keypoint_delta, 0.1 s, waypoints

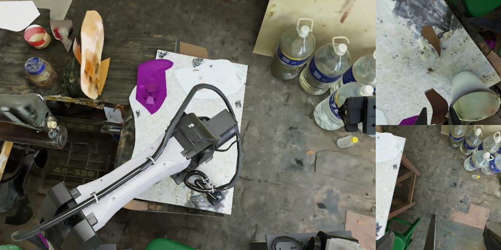R 345 585 241, -1 88 48, 100 -1 4, 92. L -18 772 172, -10 99 3, -78 -6 -62, 21. Camera 915, -1 94 34, 100 1 0

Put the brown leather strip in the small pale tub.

R500500500 L456486507512501499504500494
